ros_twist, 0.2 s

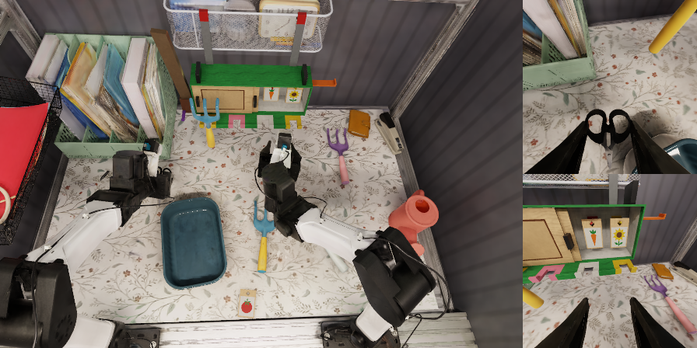R 459 -107 207, 98 -13 -18, -14 -99 -2, 52. L 422 229 109, 65 -17 -74, -22 -98 3, 57. Camera 12 -1 908, 46 -7 -89, -4 -100 5

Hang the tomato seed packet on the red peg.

right_twist: {linear: {x: -0.125, y: 0.034, z: -0.040}, angular: {x: 0.09, y: 0.42, z: 0.04}}
right_gripper: {position: 0.051}
left_twist: {linear: {x: 0.010, y: -0.020, z: 0.028}, angular: {x: -0.14, y: -0.33, z: 0.12}}
left_gripper: {position: 0.016}
